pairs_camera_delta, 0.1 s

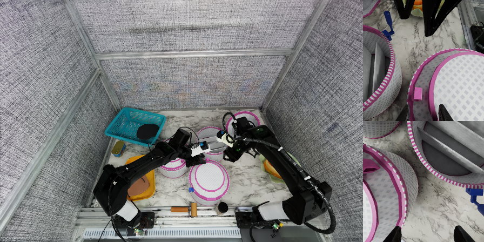R 240 173 771, -25 52 82, 69 -49 53, 52. L 110 197 772, 83 36 43, 5 72 -70, 29. Camera 903, -2 -64 -77

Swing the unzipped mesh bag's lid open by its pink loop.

R: position x=+0 y=-1 z=+3 rotation rx=+0.0 ry=+0.7 rz=+0.0 grip=-1 | L: position x=+7 y=-19 z=-13 rotation rx=+3.1 ry=+5.0 rz=-1.0 grip=+1
